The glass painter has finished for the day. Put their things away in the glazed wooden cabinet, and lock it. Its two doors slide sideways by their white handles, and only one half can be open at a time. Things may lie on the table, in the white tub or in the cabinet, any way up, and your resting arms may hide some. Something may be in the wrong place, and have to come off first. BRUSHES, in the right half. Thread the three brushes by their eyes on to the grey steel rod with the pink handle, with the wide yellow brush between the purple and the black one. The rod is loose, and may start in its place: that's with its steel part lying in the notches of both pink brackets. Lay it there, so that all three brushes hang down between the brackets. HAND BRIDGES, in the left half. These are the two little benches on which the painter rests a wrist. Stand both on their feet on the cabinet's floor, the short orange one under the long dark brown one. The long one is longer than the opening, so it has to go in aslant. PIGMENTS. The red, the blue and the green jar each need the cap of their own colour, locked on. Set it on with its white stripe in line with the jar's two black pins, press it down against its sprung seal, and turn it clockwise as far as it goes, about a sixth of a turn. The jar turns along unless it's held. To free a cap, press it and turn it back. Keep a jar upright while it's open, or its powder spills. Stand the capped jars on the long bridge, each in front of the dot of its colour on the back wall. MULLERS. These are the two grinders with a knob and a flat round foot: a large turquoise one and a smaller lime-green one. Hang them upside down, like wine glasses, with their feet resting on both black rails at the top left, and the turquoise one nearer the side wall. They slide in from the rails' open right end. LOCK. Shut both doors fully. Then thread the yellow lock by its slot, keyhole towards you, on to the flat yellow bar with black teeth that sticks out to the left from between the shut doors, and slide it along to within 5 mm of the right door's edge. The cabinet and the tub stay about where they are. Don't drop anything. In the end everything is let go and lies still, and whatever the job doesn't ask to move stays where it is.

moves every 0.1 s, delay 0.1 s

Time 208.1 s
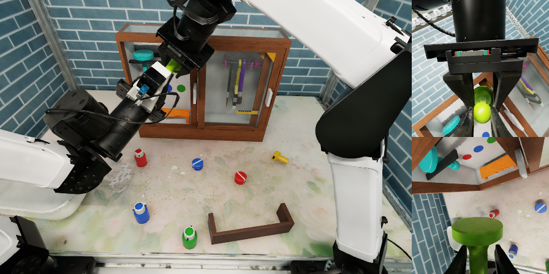C542 R481551365456580540579556475025 L481548357550465579578558477021

R502495498500500501483
R502496498500500501483
R502496498500500500483
R502496498
R502496498
R502496498
R502497499
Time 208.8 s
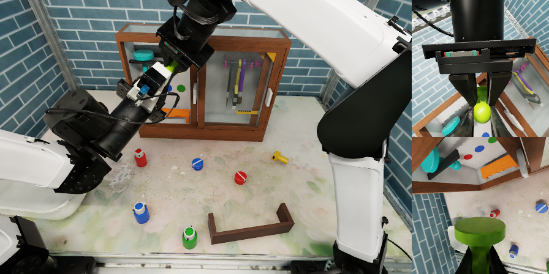C542 R481551365456580540579556475018 L482548357550465579577559476021

R502497499
R501498500
L500502500
L499503501
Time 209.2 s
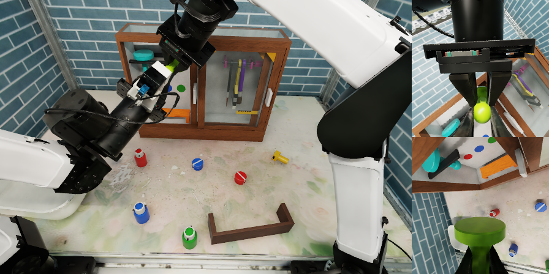C542 R482550364456580540579556475018 L482547356551464578578559476021

L499504501
L499504502
R499501502 L499504502
L499504502
L499504502
R499501502 L499504502
L499504502
L499504502498499500514
L499504502498499500506
L499504502
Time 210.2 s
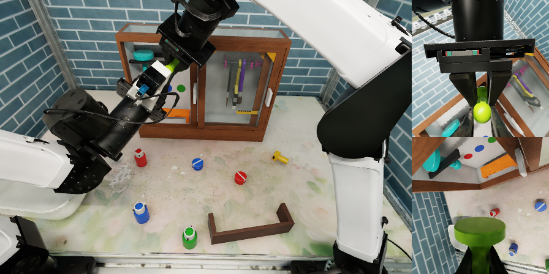C542 R482549364456580540579556475018 L482547356550464579578558477026

R498505500 L503502499
R497506499 L504501497502503502500
R497506499 L504500497502503502500
R497506499 L504499497502503502500
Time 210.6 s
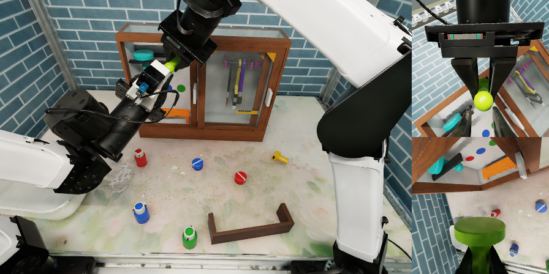C542 R482549364455579541578557475018 L481548357548466581579557477027

R498506499 L505497497502503501505
R499506500 L504498497502502501505
R499504501 L502498498
R498499501 L501498499
